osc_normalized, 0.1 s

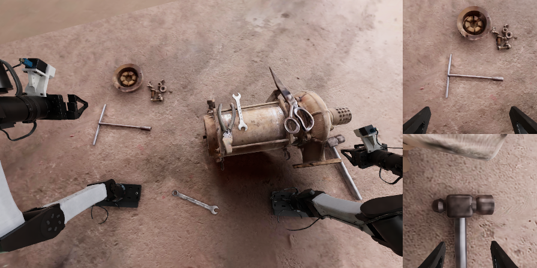R 216 -579 92, 42 10 -90, 36 -93 6, 56. L 277 427 313, 48 0 -88, 0 -100 0, 95. Camera 82 3 774, 25 3 -97, 5 -100 -2

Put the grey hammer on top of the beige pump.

[0.000, -0.001, -0.018, -0.003, -0.007, -0.003, -0.19, 0.000, 0.000, 0.000, 0.000, 0.000, 0.000, -1.00]
